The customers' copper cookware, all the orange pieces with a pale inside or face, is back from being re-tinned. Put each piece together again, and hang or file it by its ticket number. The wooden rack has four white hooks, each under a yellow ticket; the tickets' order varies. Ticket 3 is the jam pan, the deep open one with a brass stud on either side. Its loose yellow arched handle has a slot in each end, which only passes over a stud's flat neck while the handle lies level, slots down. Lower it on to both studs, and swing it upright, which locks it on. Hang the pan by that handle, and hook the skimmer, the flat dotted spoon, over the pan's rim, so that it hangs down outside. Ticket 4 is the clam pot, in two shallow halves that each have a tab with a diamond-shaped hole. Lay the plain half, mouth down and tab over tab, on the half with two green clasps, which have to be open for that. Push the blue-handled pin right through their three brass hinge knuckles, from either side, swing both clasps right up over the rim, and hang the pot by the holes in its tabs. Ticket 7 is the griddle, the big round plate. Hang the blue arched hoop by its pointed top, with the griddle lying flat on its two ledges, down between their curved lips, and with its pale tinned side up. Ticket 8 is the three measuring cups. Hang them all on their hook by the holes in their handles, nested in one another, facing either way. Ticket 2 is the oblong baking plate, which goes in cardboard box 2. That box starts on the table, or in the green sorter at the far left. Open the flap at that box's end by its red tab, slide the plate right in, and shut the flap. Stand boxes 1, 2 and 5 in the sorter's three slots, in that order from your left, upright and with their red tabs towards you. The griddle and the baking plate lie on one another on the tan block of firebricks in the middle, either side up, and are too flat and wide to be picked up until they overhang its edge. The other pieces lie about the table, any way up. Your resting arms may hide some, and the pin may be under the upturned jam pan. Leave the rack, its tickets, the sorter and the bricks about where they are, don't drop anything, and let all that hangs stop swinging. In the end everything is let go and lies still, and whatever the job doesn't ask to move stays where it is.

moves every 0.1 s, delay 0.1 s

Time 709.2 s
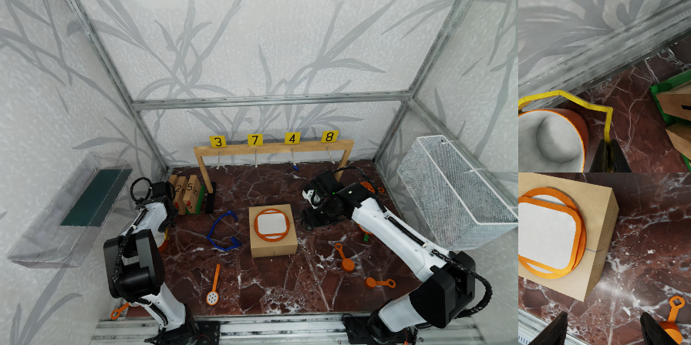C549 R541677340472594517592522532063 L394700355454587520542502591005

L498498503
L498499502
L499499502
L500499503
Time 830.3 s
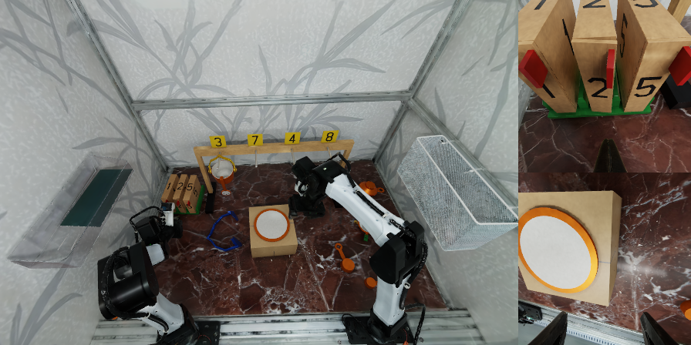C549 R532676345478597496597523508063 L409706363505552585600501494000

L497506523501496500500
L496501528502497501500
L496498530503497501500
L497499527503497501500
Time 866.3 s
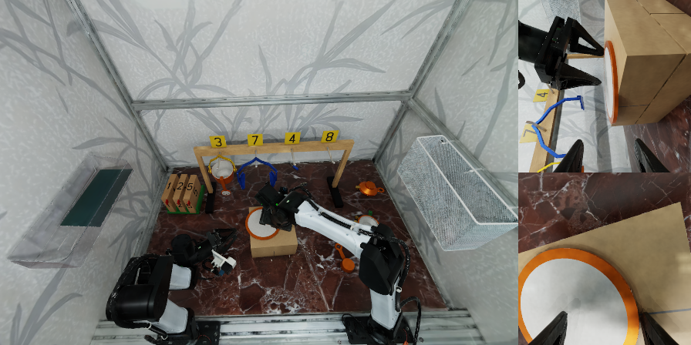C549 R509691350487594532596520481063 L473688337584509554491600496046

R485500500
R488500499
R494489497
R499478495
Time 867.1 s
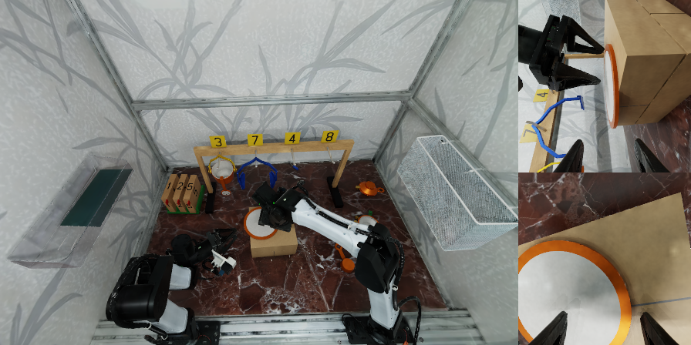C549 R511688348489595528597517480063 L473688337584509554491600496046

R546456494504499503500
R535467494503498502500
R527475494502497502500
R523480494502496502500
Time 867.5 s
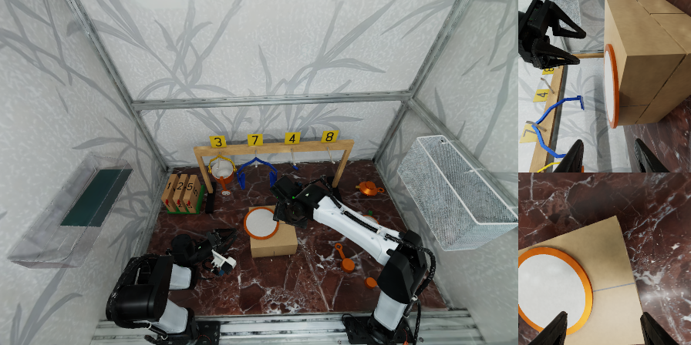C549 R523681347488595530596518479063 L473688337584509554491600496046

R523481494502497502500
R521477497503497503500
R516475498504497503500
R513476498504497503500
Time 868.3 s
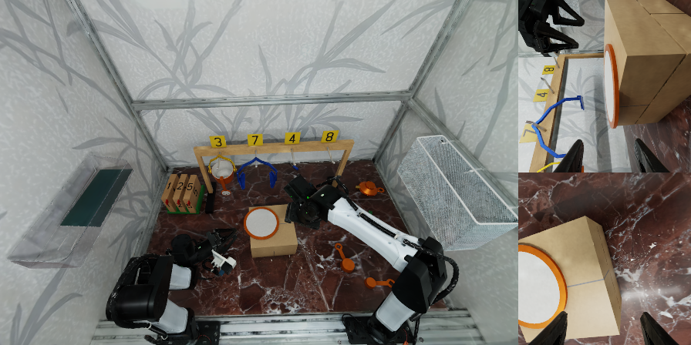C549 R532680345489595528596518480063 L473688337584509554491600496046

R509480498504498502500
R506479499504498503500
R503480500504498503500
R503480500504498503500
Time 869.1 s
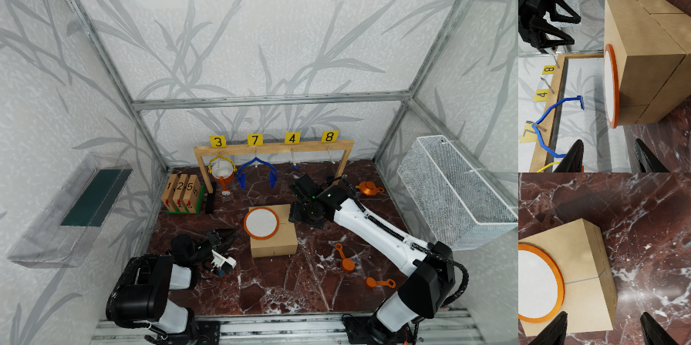C549 R535677344486594530596520481063 L473688337584509554491600496046

R500493501
R499496502
R499498501
hold
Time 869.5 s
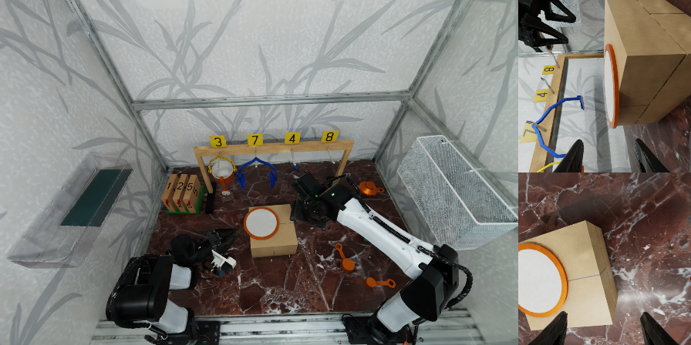C549 R535675344486594531596520482063 L473688337584509554491600496046

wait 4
R499502501
hold
R499502501
R499502501
L500499500492499497500
R500502501 L500499500484499494500
R500502501 L500499501478498491500
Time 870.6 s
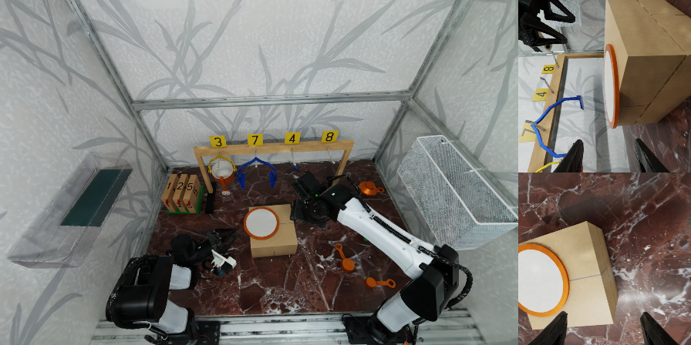C549 R535674344486594531596520482063 L473688337584510554493599492046

L500501502474498490500
L500503504471498489500
L500503505471498489500
L499502505470497489500
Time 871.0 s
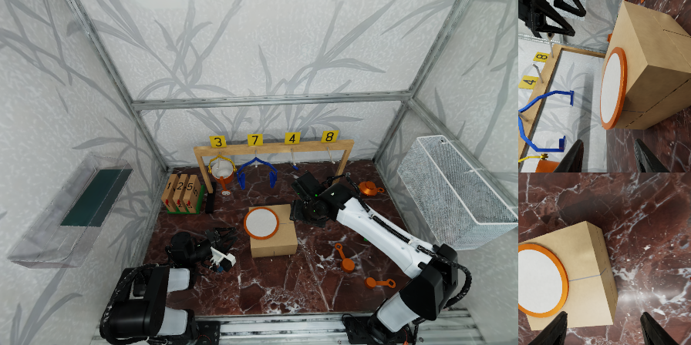C549 R534675344486594531596520482063 L473687337584514553504595469046

L499502504470497489500
L499501503470497489500
L499501503470498489500
L499502503470498489500
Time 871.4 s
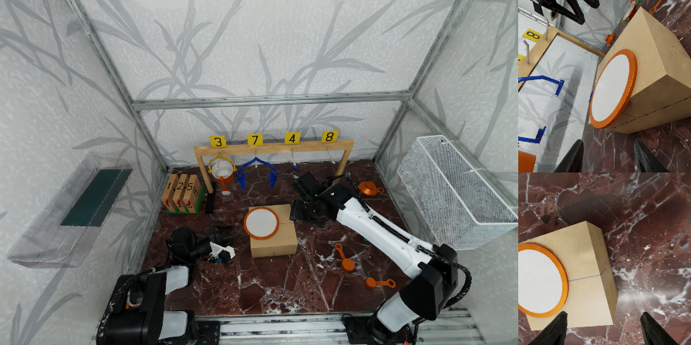C549 R534675345486594531596520482063 L473688338584519551515582445046

L500500502471498489500
L500499501471499489500
L500498501472499489500
L500497501472499488500
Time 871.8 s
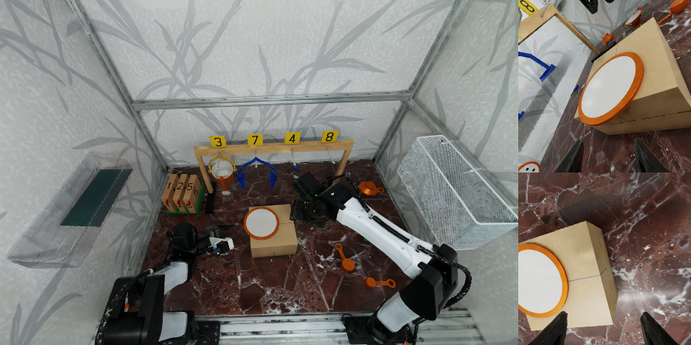C549 R535675345486594531596520482063 L473689339585523548524563426046

L499498501472499488500
L499498501472499488500
L499497502472498488500
L499499501471499488500
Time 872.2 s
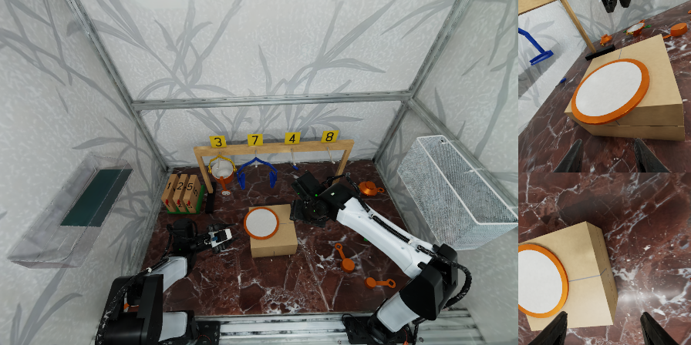C549 R534675345486594531596520482063 L473688339586526544532539414046

L499500501470499488500
L499500501470499488500
L499499501471499487500
L499499501471498487500
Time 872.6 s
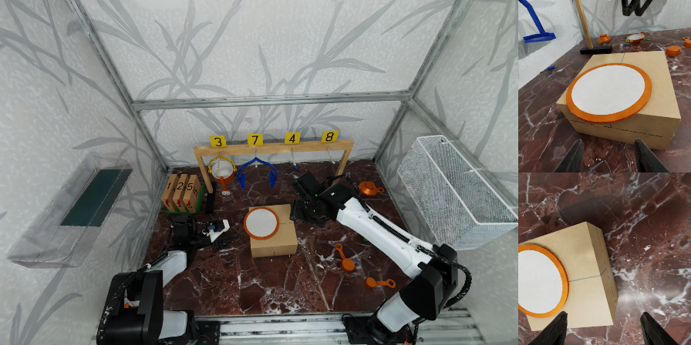C549 R534675345486594531596520482063 L473688340588527539537511408046

L498498501471498487500
L499497502472499487500
L499496502472499487500
L499496502472499487500
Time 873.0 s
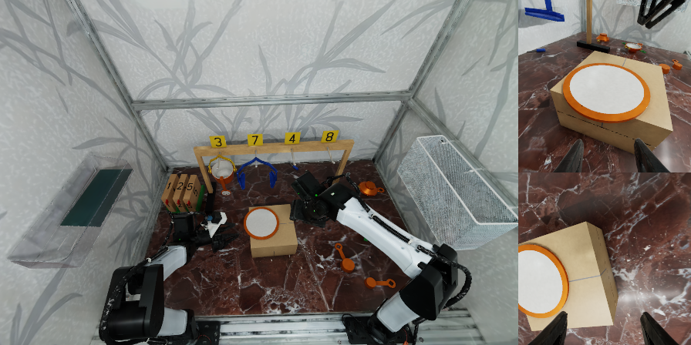C549 R534675345486594531596520482063 L473689340590527535540482410046

L499496501472499487500
L498495502472499487500
L498495502472499487500
L498495503472499487500
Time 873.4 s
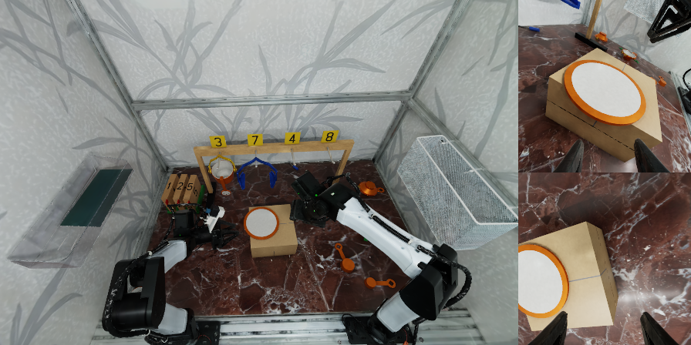C549 R534675345486594531596520482063 L473689341592526530539454420046

L499495502473499487500
L499494502473499487500
L499494502473499487500
L498493504474499487500
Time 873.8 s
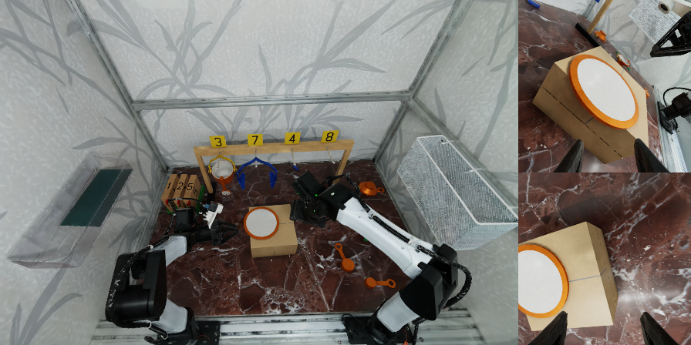C549 R534675345486594531596520482063 L473689342594524526535431436046

L498493504474499487500
L497493504474499487500
L498493504475499487500
L497492504475499487500
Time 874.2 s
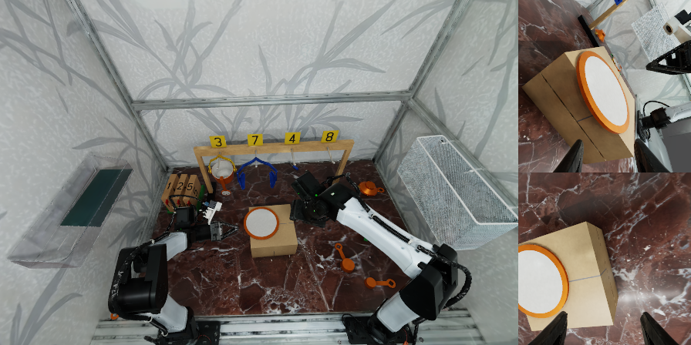C549 R534675345486594531596520482063 L473689343595520523528414457046

L497492505475499487500
L497491506477498488500
L497491507477498488500
L497495505481499489500
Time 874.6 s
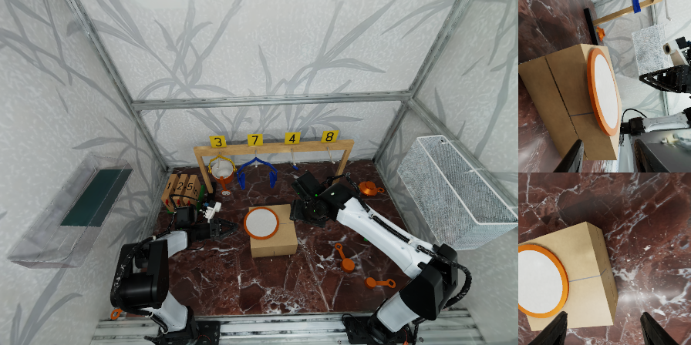C549 R534675345486594531596520482063 L473688343596516522520404481046

L497501502484500490500
L497503500488500492500
L498502499490500493500
L497498500492500494500
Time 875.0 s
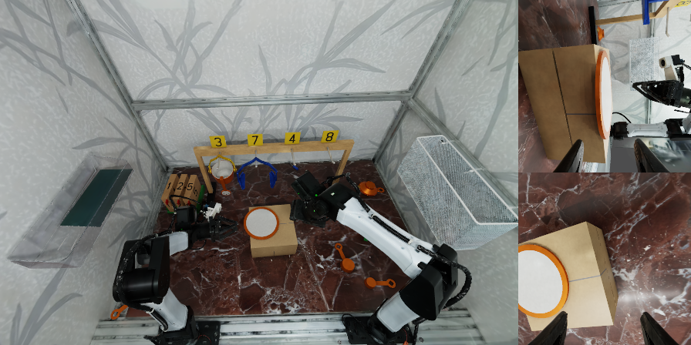C549 R534675345486594531596520482063 L473689344597512522513401497046

L497497501495501495500
L497497501497501496500
L497499500499501497500
L497499500
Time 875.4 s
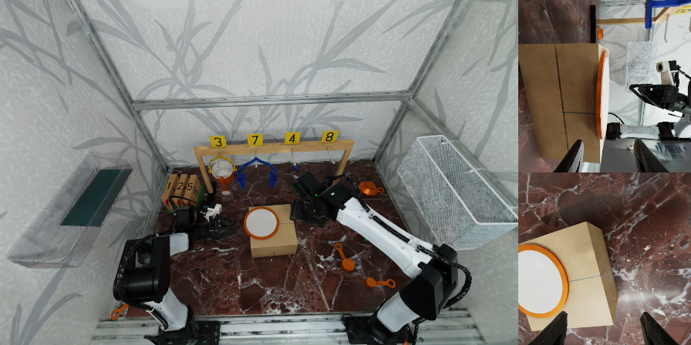C549 R534675345486594531596520482063 L473688344597511522511401502046

L497499500
L497500499
L498500499
hold
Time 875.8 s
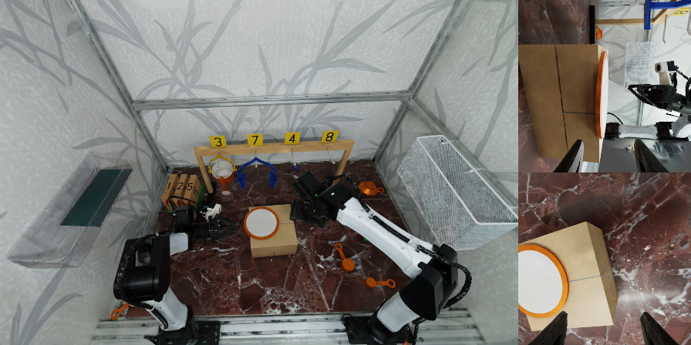C549 R534675345486594531596520482063 L473688344597510521509400502046

hold
hold
hold
hold
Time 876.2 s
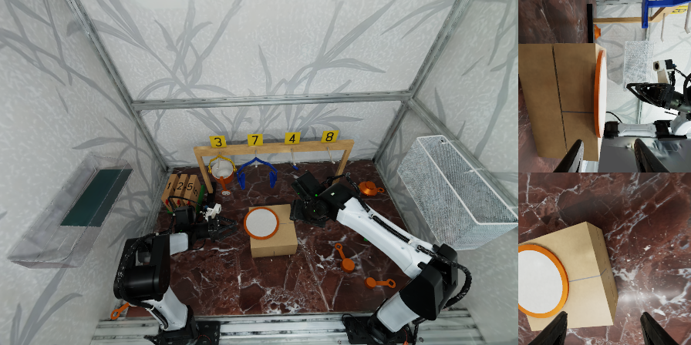C549 R534675345486594531596520482063 L473688344597509521509400502046

L510498503
L517496506
L520495508
L521497509
L516500508501498501500
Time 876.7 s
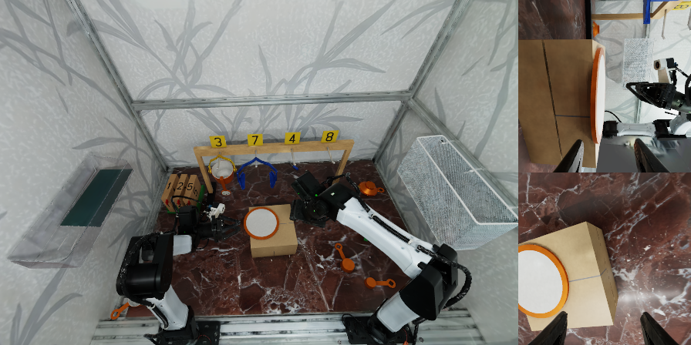C549 R534675345486594531596520482063 L477687345598508519508400501046

L514504506
L512504506
L511503505501497501500
L508501506501497501500
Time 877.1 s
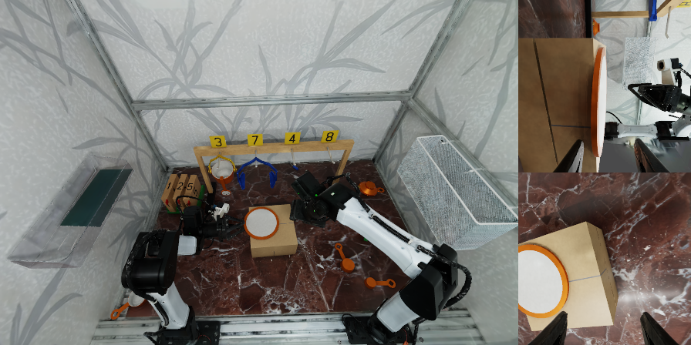C549 R534675345486594531596520482063 L481689345598508518508400502046

L508500506501497501500
L509500507501497501500
L511501506
L508501505
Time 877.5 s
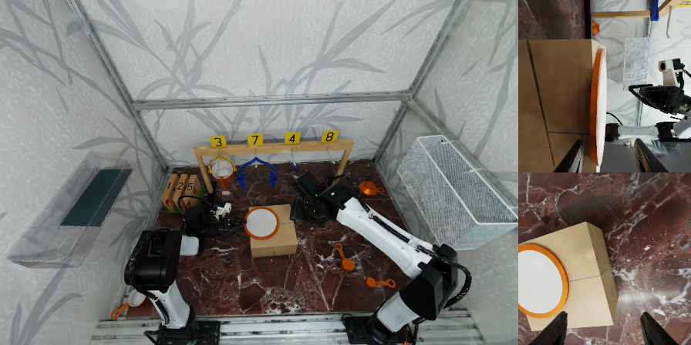C549 R534675345486594531596520482063 L483689345598508518508400501046

L505500505500497501500
L503500505500497501500
L503500505
L503500504
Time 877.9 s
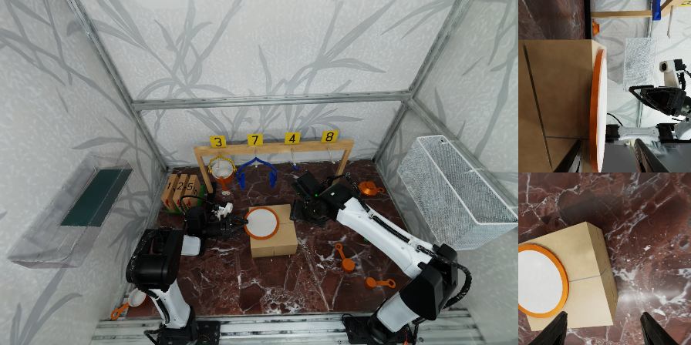C549 R534675345486594531596520482063 L484689346598508519508400502046

L503500504
L502500503
L501500503
hold
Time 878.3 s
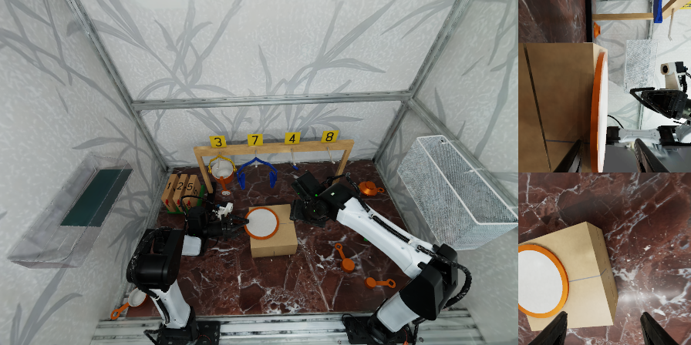C549 R534675345486594531596520482063 L484690346598509520509400502046

hold
hold
L500499500500500500460
L500499500500500500460
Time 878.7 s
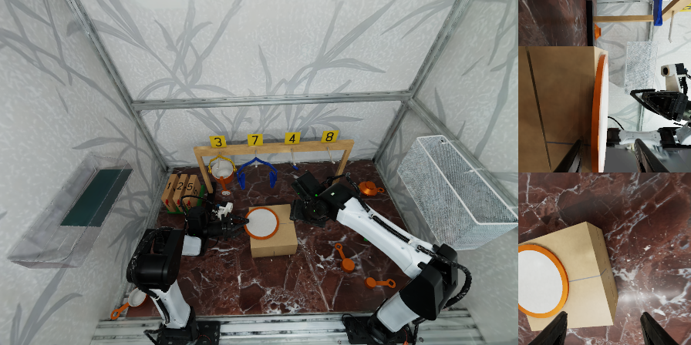C549 R534675345486594531596520482063 L484690347597509521509400502027

L500499500501500500473
L500499499501501499495
L500499499500501500495
hold
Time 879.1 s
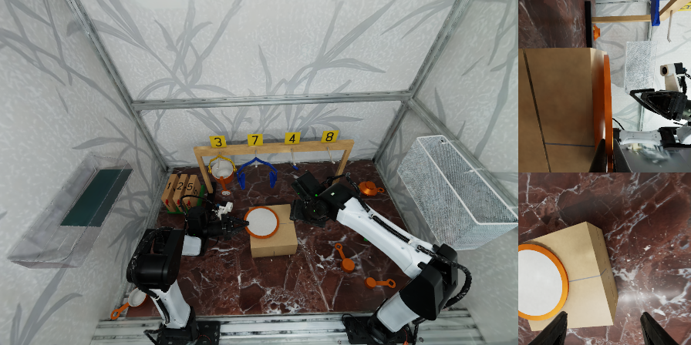C549 R534675345486594531596520482063 L484689347597509521509400501005

hold
hold
hold
hold
hold
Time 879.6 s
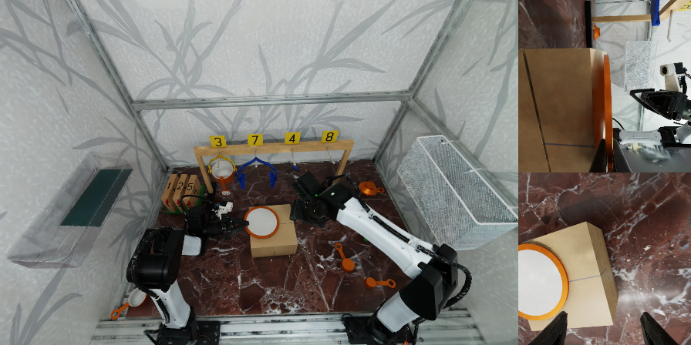C549 R534675345486594531596520482063 L484689347597509521509400501005

hold
hold
hold
hold
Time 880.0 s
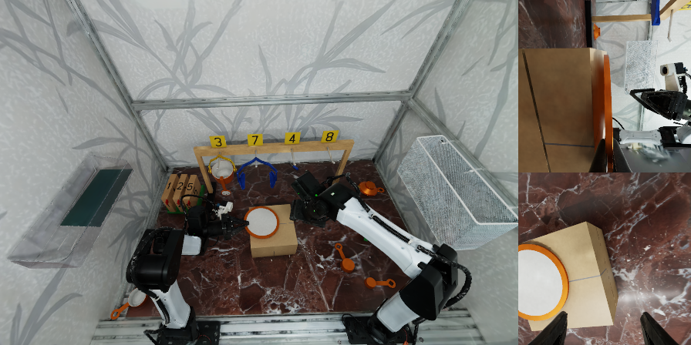C549 R534675345486594531596520482063 L484689347597509521509400501005

hold
L498485503500499499496
L497470506500498499496
L494458509501490498496
